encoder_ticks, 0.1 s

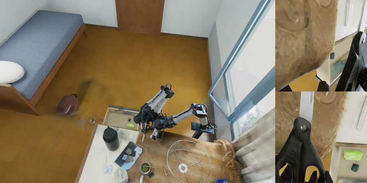R joints -37 61 42 -63 -6 -45, 148 -322 84, 16 0 -99, 13 -99 2, 11. L joints -69 115 73 -7 12 -73, 151 -259 59, 3 -68 -73, -2 -73 68, 0. Camera 787 -227 1500, -58 -13 -81, -22 97 0
1623,2739,2522,1326,1981,1538,11,1267,3353,2877,1970,2188,1218,0

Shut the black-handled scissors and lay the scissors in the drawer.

1625,2738,2515,1318,1969,1542,0,1287,3252,2785,1981,2211,1233,0
